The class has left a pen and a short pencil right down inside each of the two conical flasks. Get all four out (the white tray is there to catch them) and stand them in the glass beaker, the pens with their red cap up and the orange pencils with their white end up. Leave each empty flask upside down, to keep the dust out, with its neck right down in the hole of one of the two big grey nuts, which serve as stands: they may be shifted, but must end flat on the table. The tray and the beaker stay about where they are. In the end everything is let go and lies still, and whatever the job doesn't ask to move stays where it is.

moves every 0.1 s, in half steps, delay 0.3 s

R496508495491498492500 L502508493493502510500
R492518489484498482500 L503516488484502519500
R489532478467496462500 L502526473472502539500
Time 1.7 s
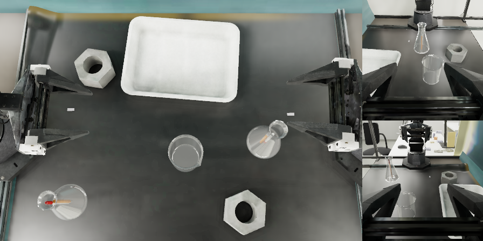C575 R549633293400503505505497600067 L460639291598518497497499400068

R486542465452496449500 L502530459459502553500
R497548472443510437500 L489534458456494565500
R510548483445522433500 L477534462461488572500
R522528523461548437500 L460524480468476571500
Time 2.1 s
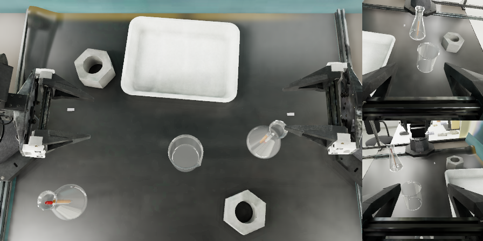C575 R548640290403524502506514599067 L459646288592539493500482402068

R531510554470570443500 L448514494475466571500
R526510548466562448500 L454514489469470568500
R518520527454546452500 L464520479459476566500
R514530515438542457500 L471526474451476564500
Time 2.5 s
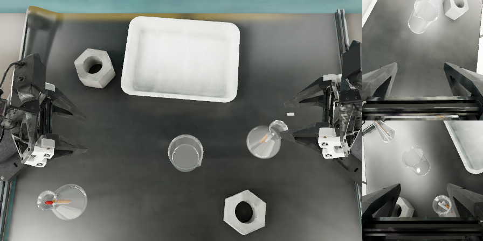C575 R552646291422562512543538582067 L452653284567574492529464411068

R512532509430540460500 L473526470447476562500
R508532501426540465500 L473524468444476559500
R506530498424538469500 L475522466442474556500
R506528498424538475500 L476522468438474554500
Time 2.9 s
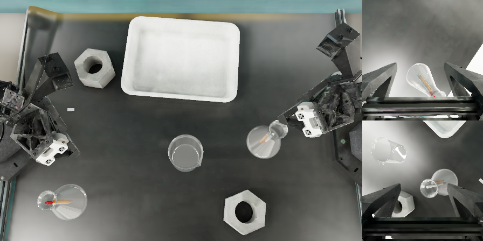C575 R555651294448585505574543552067 L445659280534591478558461429068

R506528501422540479500 L478522467437474552500
R506528501421542484500 L475524466435474553500
R506530501420542487500 L469528466434474552500
R507532500420542493500 L468528464430474550500
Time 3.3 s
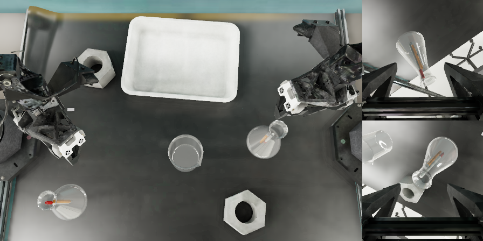C575 R557658295463589474591540510067 L440665275508585448582465455068

R509534498418542497500 L469528466429472548500
R509532498417544502500 L472526466430472543500
R509532498418546507500 L473524468430472540500
R507530500423544510500 L478516474446478531500
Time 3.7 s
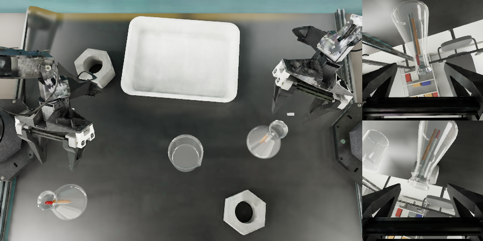C575 R558664296458572445590528468067 L435671270495559419596481481068

R506528501425544513500 L483508480460482523500
R504518499442534513500 L490498487477490512500
R503508500458526511500 L494494492488496504500
R502500496478514507500 L495490494494498499500
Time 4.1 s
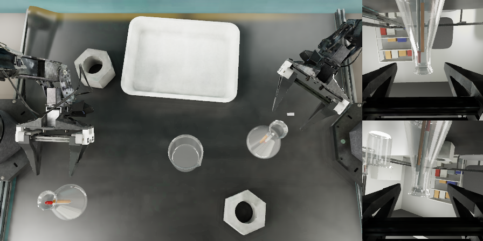C575 R559672298439540432577508436067 L432675266499529404600498498068

R501494494489506506500 L495490494
R502492496 L496490495
R502490496 L496490495
R502490496 L498492497
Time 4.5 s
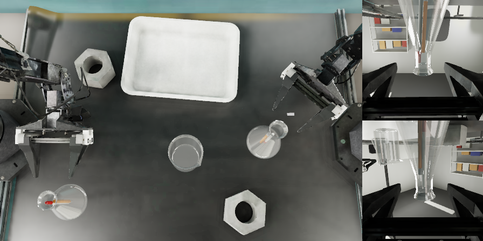C575 R560674298431527433569499428067 L432676265500525403600500500068

R502490496 L498494497
R502494496
R500496497
hold
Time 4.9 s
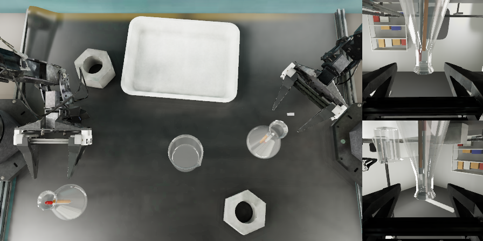C575 R560674298430525433569499428067 L431675265501524403600499501068

hold
hold
hold
hold
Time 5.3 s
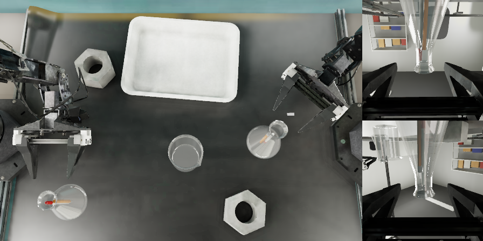C575 R560673298430525433569499427067 L431674265501524403600499501068

R493504490 L500508490500502503500
R485508484502498499500 L503514480
R472514469 L504524459
R460520460 L505532444
R458522457 L503532438
R459518458 L501526442
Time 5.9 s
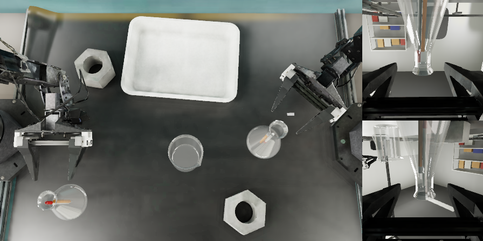C575 R557674296430525434569501427067 L432676262502523403600499501068

R470512470 L499518456
R480510480 L497510470
R490506490498500497460 L497506482501502502460
R497506492498498497460 L496504491501502502460
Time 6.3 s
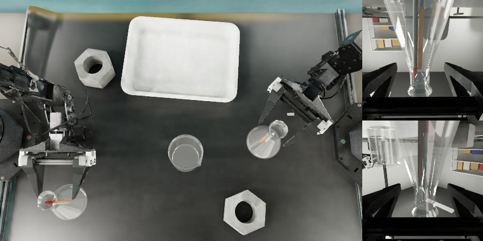C575 R551676289430525433569501428067 L433680253501523403600499501068

R498506494499498498460 L495504494500502503460
R499506496499498498466 L496504495500502503461
R501506494498498497468 L496504495501502502461
R500506493499498496468 L495504494501504502461
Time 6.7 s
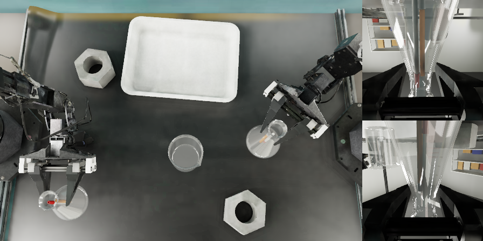C575 R549677288430525433569500428033 L433680251501523403600499501040

R500506493500498497468 L496504495
R501506494 L498504497
R500492497 L499492498
R502480496 L499478498
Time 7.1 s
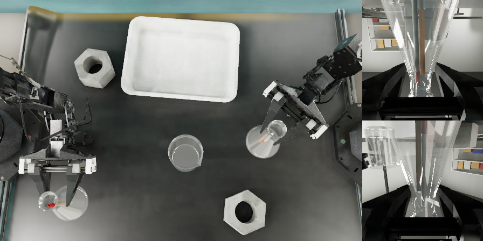C575 R549676288430524433569500428033 L433680251501523403600499500040

R500456500 L500456500
R496438508502502503490 L504438502499500496490
R498444507 L505444504498498497490
R499456506 L502456503
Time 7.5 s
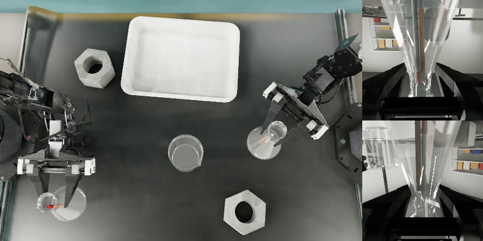C575 R549674287431526432570497428033 L433678250499524403600501500040

R498472507 L505474504
R496482508 L505484504
R496488508 L506490505
R496490508 L508492504
